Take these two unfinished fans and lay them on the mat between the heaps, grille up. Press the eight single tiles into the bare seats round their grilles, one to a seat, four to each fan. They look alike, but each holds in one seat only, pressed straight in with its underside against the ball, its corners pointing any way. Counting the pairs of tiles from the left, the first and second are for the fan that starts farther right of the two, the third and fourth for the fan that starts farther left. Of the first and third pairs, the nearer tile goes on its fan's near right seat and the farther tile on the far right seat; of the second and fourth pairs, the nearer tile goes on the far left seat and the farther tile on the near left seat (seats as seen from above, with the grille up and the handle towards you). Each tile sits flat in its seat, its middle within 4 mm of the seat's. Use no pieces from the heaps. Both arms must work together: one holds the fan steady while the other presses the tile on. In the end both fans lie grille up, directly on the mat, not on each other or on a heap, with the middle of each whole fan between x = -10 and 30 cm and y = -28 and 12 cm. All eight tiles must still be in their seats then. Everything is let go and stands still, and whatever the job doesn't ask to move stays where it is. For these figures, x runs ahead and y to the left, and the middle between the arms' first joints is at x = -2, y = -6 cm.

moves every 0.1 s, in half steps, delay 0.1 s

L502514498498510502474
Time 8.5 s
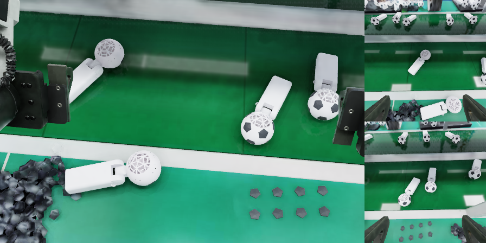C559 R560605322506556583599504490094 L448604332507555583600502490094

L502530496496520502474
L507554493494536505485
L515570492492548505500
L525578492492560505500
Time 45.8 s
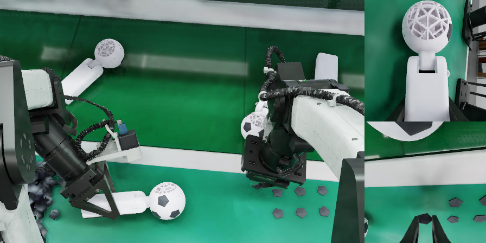C559 R529669320478598497596521480018 L468671308559565452516432428044

R407436475498484559490
R403442477500486560490
R399444478502486560490
R399450476500486560490
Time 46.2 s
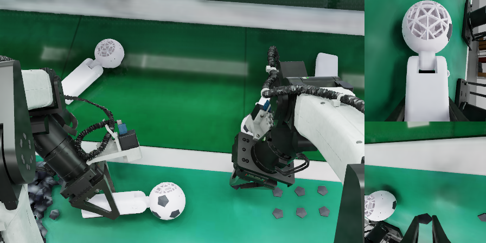C559 R518666318454589494588544484018 L468671308559565452516432428044

R395458472500486562490
R406464479501488556490
R416472486503490550490
R435478494504492538490
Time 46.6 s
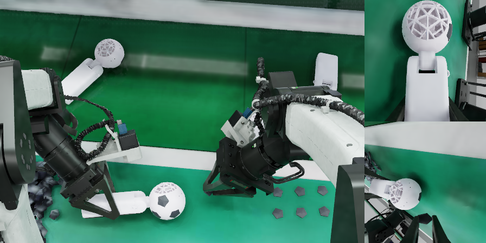C559 R506664314435575490576564487018 L468671308559565452516432428044

R449486497503494530490
R464486499502494520490
R474484499501496514490
R480480500501496512490
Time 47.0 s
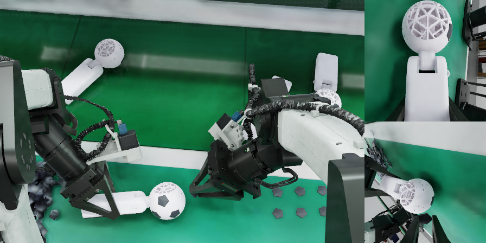C559 R502664314429570489570570488018 L468671308559565452516432428044

R482480498501496510490
R483480496501496508490
R484482498501498508490
R486482497501498508490
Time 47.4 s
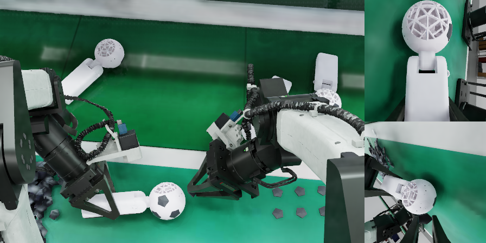C559 R501664314428568489569571488018 L468671308559565452516432428044

R490486499
R496488500
R498490500
R500492502
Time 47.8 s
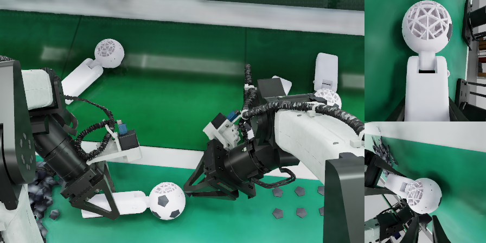C559 R500663313426566489567573488018 L468671308559565452516432428044

R500494502
R500494502
R500494502
R500494502
R500494502
R500494500
R500496500
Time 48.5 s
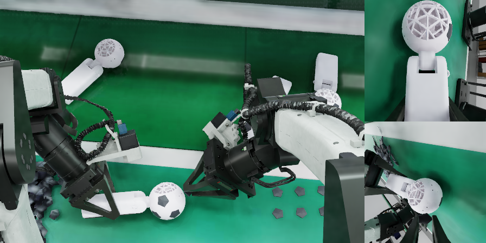C559 R500663314426566489567573489018 L468671308559565452516432428044

hold
hold
hold
hold
